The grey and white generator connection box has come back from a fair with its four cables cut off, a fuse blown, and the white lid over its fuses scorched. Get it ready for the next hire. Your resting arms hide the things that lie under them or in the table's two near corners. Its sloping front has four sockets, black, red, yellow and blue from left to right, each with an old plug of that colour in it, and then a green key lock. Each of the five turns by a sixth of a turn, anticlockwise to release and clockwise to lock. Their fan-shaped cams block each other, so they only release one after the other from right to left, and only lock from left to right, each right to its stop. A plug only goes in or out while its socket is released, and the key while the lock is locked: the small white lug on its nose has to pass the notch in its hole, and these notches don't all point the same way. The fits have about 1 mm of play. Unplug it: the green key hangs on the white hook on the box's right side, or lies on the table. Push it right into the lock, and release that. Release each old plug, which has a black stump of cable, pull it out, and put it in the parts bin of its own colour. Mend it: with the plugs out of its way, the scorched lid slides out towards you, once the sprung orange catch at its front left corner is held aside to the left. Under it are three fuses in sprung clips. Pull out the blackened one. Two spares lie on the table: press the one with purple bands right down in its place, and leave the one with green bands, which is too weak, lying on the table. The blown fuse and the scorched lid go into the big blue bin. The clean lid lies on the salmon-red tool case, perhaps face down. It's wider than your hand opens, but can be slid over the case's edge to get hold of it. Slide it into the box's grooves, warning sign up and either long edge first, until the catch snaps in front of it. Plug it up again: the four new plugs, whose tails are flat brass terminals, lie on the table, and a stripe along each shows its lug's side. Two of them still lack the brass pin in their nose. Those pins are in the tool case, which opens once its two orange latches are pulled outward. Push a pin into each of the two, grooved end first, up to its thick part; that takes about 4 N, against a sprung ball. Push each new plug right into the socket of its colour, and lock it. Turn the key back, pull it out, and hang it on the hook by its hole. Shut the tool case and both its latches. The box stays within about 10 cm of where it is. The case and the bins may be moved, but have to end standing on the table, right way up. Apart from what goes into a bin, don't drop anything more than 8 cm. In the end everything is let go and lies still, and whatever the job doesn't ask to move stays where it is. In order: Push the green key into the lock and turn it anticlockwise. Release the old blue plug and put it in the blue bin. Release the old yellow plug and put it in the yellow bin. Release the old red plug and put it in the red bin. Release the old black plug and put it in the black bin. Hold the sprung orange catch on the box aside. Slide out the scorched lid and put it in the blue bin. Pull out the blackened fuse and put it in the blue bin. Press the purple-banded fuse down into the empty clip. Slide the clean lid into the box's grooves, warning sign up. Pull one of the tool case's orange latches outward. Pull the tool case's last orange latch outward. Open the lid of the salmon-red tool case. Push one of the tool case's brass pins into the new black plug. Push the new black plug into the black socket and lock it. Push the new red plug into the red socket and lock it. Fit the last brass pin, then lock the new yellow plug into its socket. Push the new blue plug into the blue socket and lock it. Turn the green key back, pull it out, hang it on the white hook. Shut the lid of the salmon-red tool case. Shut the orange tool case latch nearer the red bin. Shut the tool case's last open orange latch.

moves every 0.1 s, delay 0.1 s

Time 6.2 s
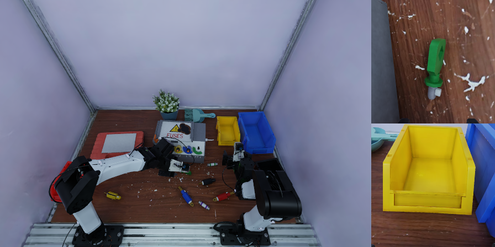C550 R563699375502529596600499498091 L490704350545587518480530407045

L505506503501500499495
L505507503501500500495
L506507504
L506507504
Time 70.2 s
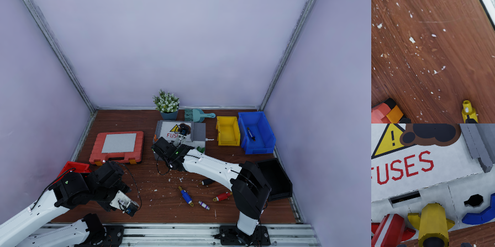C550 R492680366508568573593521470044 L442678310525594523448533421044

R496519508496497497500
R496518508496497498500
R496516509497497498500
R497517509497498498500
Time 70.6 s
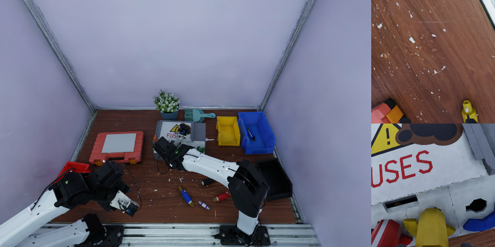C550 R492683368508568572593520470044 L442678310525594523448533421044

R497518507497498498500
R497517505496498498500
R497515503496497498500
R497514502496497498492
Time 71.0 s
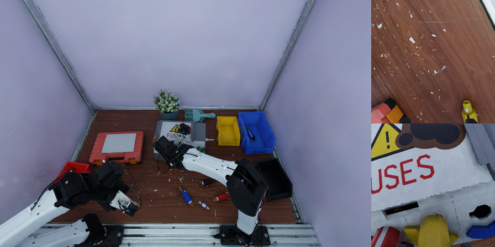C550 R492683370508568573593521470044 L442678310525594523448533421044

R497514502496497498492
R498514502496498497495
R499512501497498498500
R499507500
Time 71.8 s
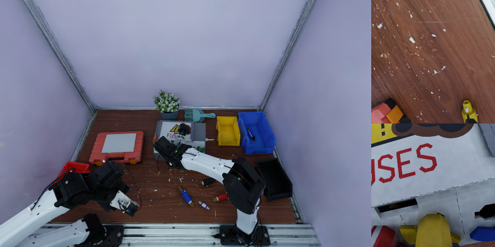C550 R491687370508570571594518472026 L442678310525594523448533421044

R500499500500500500488
R500499500500500500488
R500499500500488487490
R500499500499476475490
R500499500499466464490
R500499500499460459490
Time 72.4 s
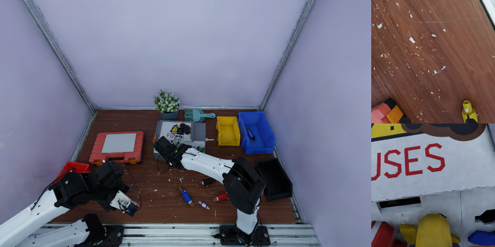C550 R491687370507570571598506483026 L442678310525594523448533421044

R500499500499457456490
R500499500499456454490
R499499500499464463490
R499499500499473473490
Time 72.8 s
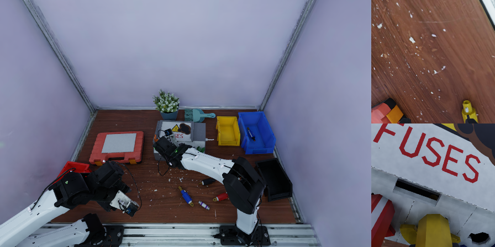C550 R491687371507570571592467523026 L442678310525594523448533421044

R498499500499481481490
R498499500500485485490
R498499500500486487490
R498499500500487488490
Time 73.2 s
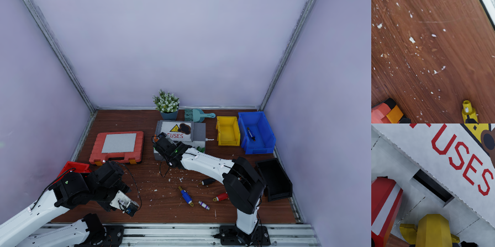C550 R491687371507569572577451541026 L442678310525594523448533421044

R498500500500487488490
R497500500500488488490
R497500500500491492490
R500500500500500500490
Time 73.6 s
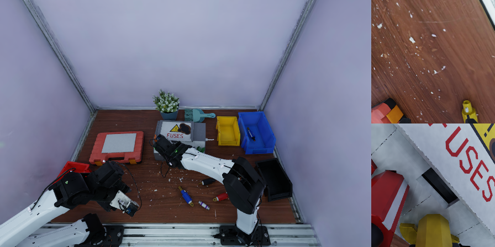C550 R491687371506569572569445547026 L442678310525594523448533421044

hold
hold
hold
R500500500500502502490
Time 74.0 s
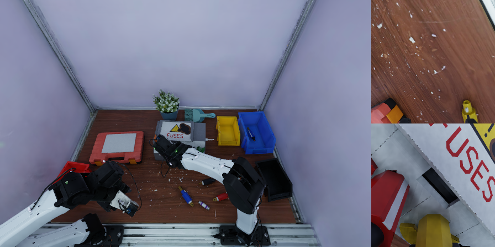C550 R491687371506569572569445547026 L442678310525594523448533421044

R500500500500504504490
R500500500500504504490
R500500500500503503490
R500498498500503503490
R500496496500502503490
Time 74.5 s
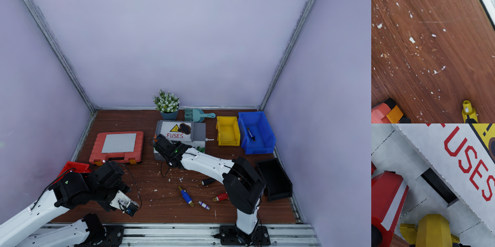C550 R491687371506569572570446546026 L442678310525594523448533421044

R500496495500502502490
R500494493
R500492492
R501491492
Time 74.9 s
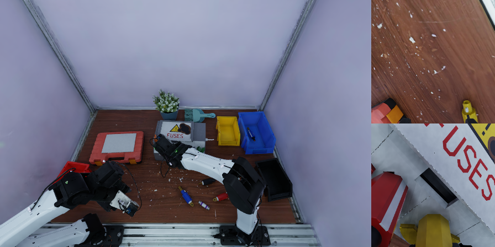C550 R491687371507569572571446545026 L442678310525594523448533421044

R501491492
R501492493
R501492493
R501492493
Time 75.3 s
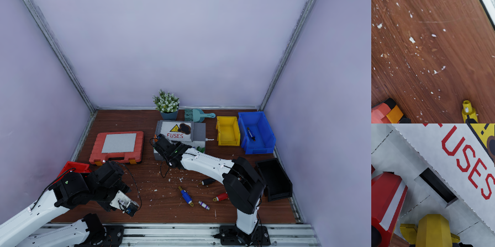C550 R491687371507569572572447545026 L442678310525594523448533421044

R501492494
R500500500
R500500500
R501502501
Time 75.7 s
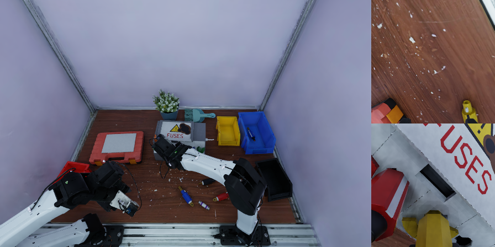C550 R491685369507569572572447544026 L442678310525594523448533421044

R501502501
R501492490 L504498506501494499500
R500481480 L507497512501489498500
R499471471 L509495517502485498500
R505464473 L512493522503482497500
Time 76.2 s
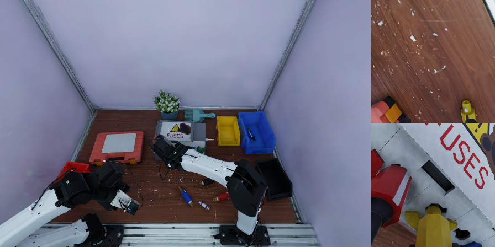C550 R491682366507569572572447545026 L442679311524594523452533418044

R512462479499502501490 L513490524504480495500
R518461486500503501490 L514490525505480494500
R524461494499505503490 L514490525505479494500
R530463500499507504490 L515490525505479494500
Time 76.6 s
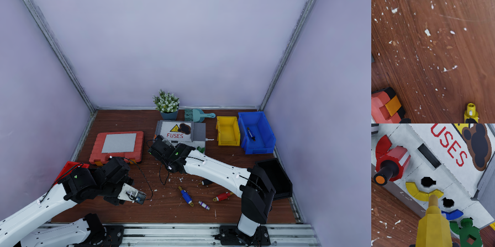C550 R493671358507571570571447546026 L445678316521594528467534412044

R531467504498508505490 L515489525505480494500
R533477517496510507490 L514490525505479493500
R532486526495512508490 L514489526505479493500
R529493532495512509490 L514490525505480493500
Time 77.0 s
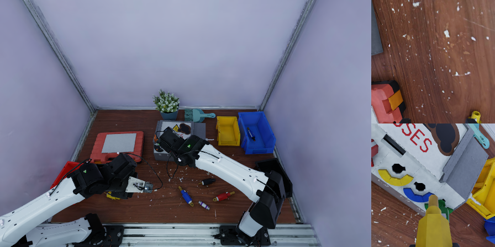C550 R504661358510573567577451541026 L449677322519593533484536408044

R524498534495511510490 L515491525506480493500
R520502537495510511490 L515491525506480492500
R518506540495509511490 L516491524506480492500
R519509541496508511490 L516490525506480491500
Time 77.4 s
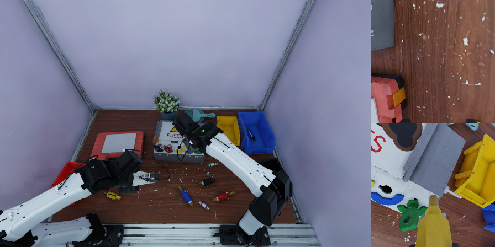C550 R516659367514578561587461531026 L452677328516591538502538407044

R519510541497507511490 L516490525506480491500
R519507542499507512490 L515490525507480491500
R520504543501506512490 L516490525507480491500
R521502544502506512490 L516491525507480491500
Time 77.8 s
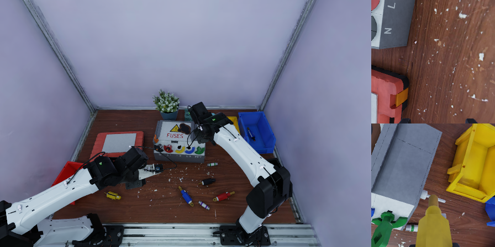C550 R527662375514583554593471520026 L456676333515589542520539410044

R523502543503505512490 L516491525507480490500
R525501542504505511490 L516491525507480490500
R527502541505504511490 L516491525507480490500
R529501540506504510490 L517490525508480490500
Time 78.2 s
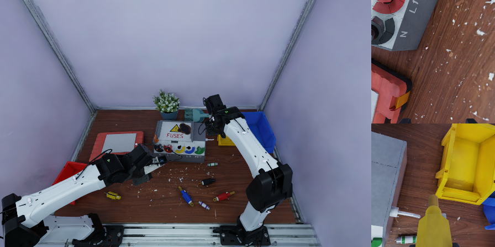C550 R538663383512585552598480510026 L460676338512587547537540416044

R529503542506504510490 L517491525508480489500
R529504543507503509490 L516491524508481489500
R528506545507503509490 L516492524508481489500
R525511547507502508490 L516492524508481489500
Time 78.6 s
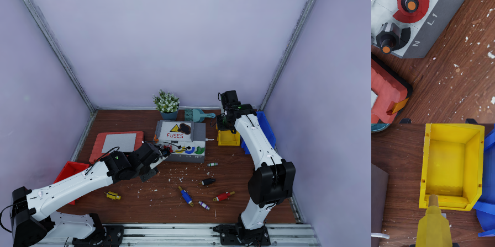C550 R550664390509585551599489500026 L463676344511585552553539425044

R522515550508501507490 L517492524508481488500
R519518550508501507490 L516492524508481488500
R515523549508500505490 L516491524509481488500
R511526549508499504490 L516492523509481488500
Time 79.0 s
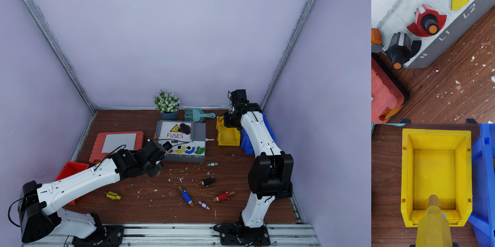C550 R559671398508586551600495494026 L467676349509582556567536436044

R509528549509498503490 L516492523509481488500
R507533546509498502490 L517493524509480487500
R507537542509498502490 L518493525510479486500
R505532534508498501490 L515493522509482488500
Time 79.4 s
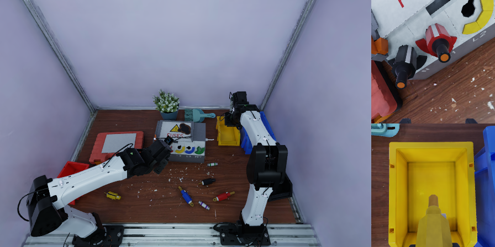C550 R561680407506585552600498492026 L471676353507579560580531449044

R504534529506497501490 L514493521509482487500
R504532527506497500490 L514493521509482488500
R504532525506497500490 L514493521509483488500
R504526521505498500490 L511494517508487491500
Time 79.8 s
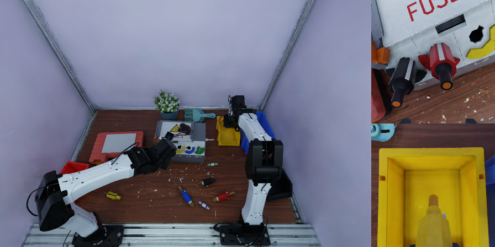C550 R562689412505584553600499492026 L475677358506576564589525463044

R505523519505498500490 L507493512507491494500
R504520518506498500490 L504492509506494496500
R504521517505498500490 L504492507505495497500
R505523516504498500490 L504493507505496498500
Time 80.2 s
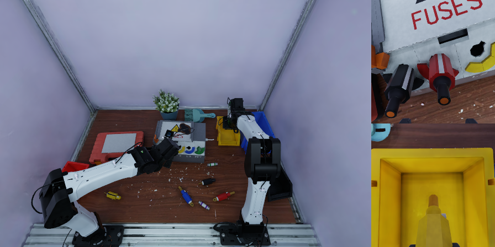C550 R562694413505584554600499492026 L476677360505575566593521469044

R505521516504498500490 L504493507505497499500
R505520515504498500490 L503495505504497499500
R505520515504498500490 L501498504502498500500
R505520515504498500490 L500499502
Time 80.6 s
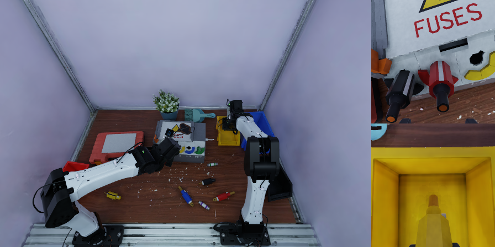C550 R562697415505584555600499492026 L477675361505572569594520473044

R504518513503498500490
R505516512503498500490
R505513511503498500490
R505511511504498500490
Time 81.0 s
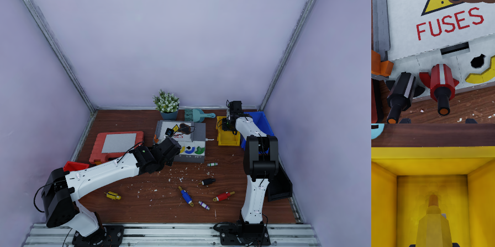C550 R562699415505584555600499492026 L477675362504571570594521474044

R504512511504498500490
R505512510503498500490
R504510509503498500490
R502505508503498500490
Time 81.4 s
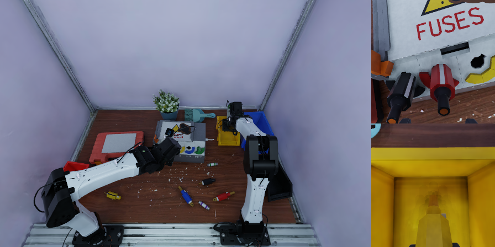C550 R563701416505583555600499493026 L477675362504571570594521474044

R500499506503499500490
R498498504
R499499502
hold
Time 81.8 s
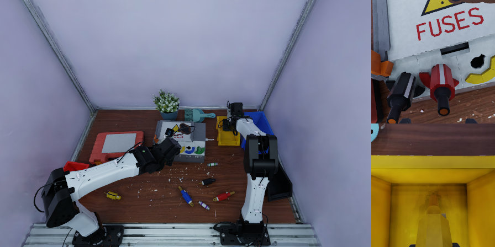C550 R563702418504582558600499494026 L477675362504571570594521474044

hold
hold
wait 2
L503511506500500499500
L505519512500500498500
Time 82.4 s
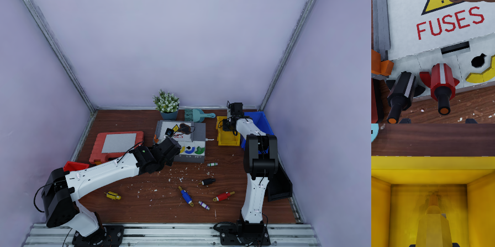C550 R563702418504582558600499494026 L477675362504572570594521474044

L505521513
L503521513
L501518513
L502516513
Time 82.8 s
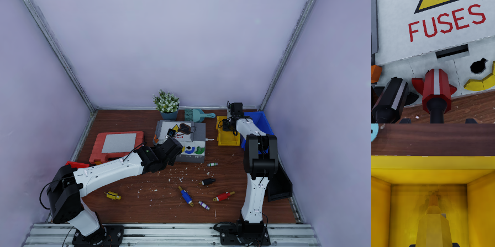C550 R563702418504582558600499494026 L479680365504572569595520474044

L502517512
L501516510
L500513506
L500511506
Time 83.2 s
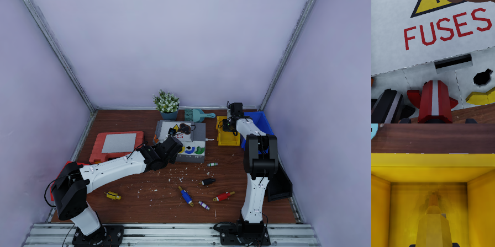C550 R563702418504582557600499494026 L480683368504572570595519475044

L500511506
R500498501 L499513507
L499514507
L499512505
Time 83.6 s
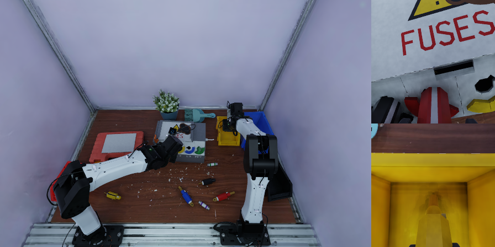C550 R563702418504582557600499494026 L480684370505571570595519474044

L499510503
L499509501
L498508500499501500492
L498508500499501500492
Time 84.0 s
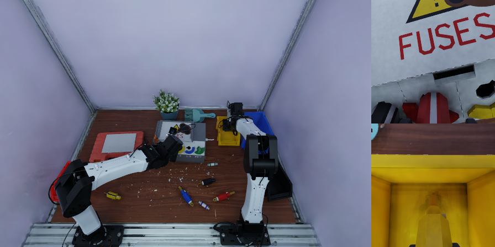C550 R563702418504582557600499494026 L480685371505571570595519474042

L498507500499500500495
L500504500
hold
hold
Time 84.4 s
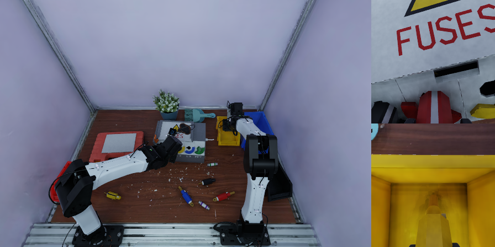C550 R563702418504582557600499494026 L480687371505572569595519474036

L500500500500500500478
L500500500500500500478
L501500499500500500488
L501500499500501500489
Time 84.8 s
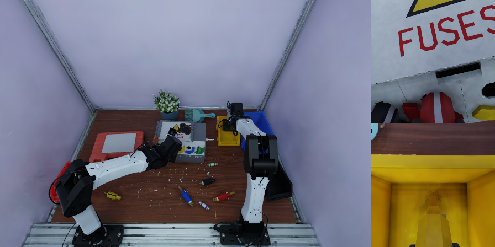C550 R563702418504582557600499494026 L479687371505572570595519474026

L501500499500501500489
hold
L501500499499488487490
L501500499498476474490
L501500499498465463490
L501500499497459457490
L501500499497457454490
